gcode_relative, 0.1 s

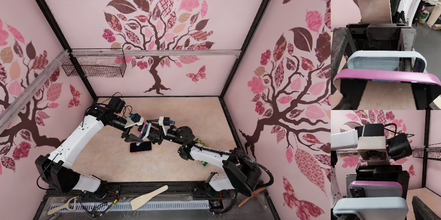R 221 36 321, 21 94 26, 98 -21 -5, 67. L 207 57 291, -19 -85 -50, -98 20 2, 74. Camera -130 -45 877, 64 -2 -77, -2 -100 0

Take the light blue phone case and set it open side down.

T1 G91 G1 X0.0 Y0.0 Z0.0 A0.0 B0.0 C0.0 S66.3
T2 G91 G1 X0.0 Y0.0 Z0.0 A0.0 B0.0 C0.0 S33.6
